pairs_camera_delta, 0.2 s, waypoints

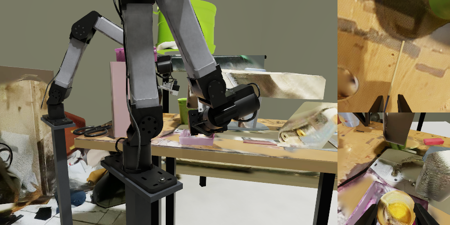R 98 36 727, -10 16 98, 99 -9 11, 47. L -52 -15 1028, 19 96 21, 9 20 -98, 19. Camera 238, 1 -98 -20

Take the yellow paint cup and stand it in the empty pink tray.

R: position x=-13 y=+2 z=-2 rotation rx=+0.8 ry=-1.8 rz=+3.4 grip=-5 | L: rotation rx=+0.0 ry=+0.2 rz=+0.1 grip=+1
